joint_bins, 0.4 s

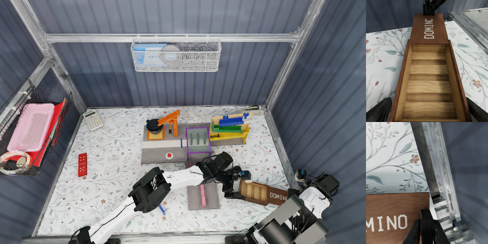R joints -58 76 39 -34 -4 -43, 155 -520 59, 26 -23 -94, -28 -95 15, 15. L joints -62 154 120 -7 37 28, 223 -315 33, -23 -83 -51, -96 27 -1, 88. Camera -113 -45 925, 63 0 -78, -2 -100 -1

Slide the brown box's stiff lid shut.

128 128 128 128 128 128 41 126 119 116 136 125 126 137
